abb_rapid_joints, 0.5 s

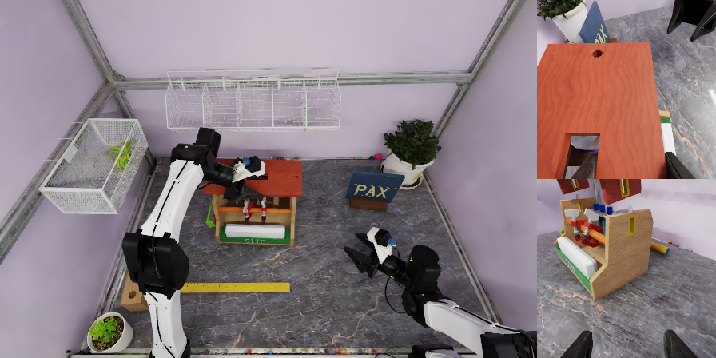R joints 3 71 13 45 -44 -8, 301 -173 139, 67 72 -17, 73 -68 0, 53. L joints -9 118 121 -74 53 79, 420 102 252, 7 -82 -57, -98 4 -18, 45. Camera -60 60 872, 64 1 -77, 0 -100 -2
T_ROB_R: MoveAbsJ [3.2,71.1,12.8,45.1,-43.9,-8.3], vmax, fine, tool0;
T_ROB_R: g_MoveTo 53.3;
T_ROB_L: MoveAbsJ [-9.1,118.1,121.2,-73.6,53.1,79.0], vmax, fine, tool0;
T_ROB_L: g_MoveTo 44.8;

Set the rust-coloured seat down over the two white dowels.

T_ROB_R: g_MoveTo 52.5;
T_ROB_L: MoveAbsJ [-8.8,119.7,121.1,-72.3,53.2,79.6], vmax, fine, tool0;
T_ROB_L: g_MoveTo 29.8;
